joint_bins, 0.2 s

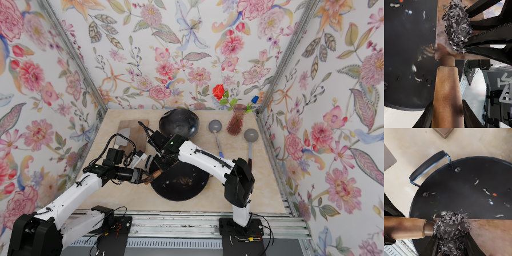R joints 57 107 98 -61 1 11, 238 55 164, 20 28 -94, 72 -69 -5, 30. L joints -13 60 33 -36 58 -8, 172 119 144, 6 -88 -47, -37 -46 81, 33. Camera -124 -72 875, 64 0 -77, 1 -100 1

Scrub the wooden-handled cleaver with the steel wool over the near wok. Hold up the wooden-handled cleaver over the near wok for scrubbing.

114 125 122 130 124 116 0 134 119 127 109 131 141 0
